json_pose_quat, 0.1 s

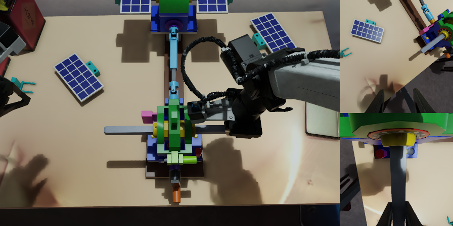R 289 -138 160, -2 18 -98, 100 0 -2, 18. L 301 280 308, 29 -37 -88, -57 -81 16, 42. Camera 12 -7 856, 41 0 -91, -1 -100 -1
{"right": {"position": [0.289, -0.138, 0.160], "rotation": [0.071, -0.706, -0.702, -0.056], "gripper": 0.018}, "left": {"position": [0.301, 0.280, 0.308], "rotation": [0.144, 0.930, -0.274, 0.197], "gripper": 0.042}}

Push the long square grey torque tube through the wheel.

{"right": {"position": [0.290, -0.140, 0.159], "gripper": 0.035}, "left": {"position": [0.305, 0.282, 0.302], "rotation": [0.131, 0.936, -0.262, 0.194], "gripper": 0.044}}
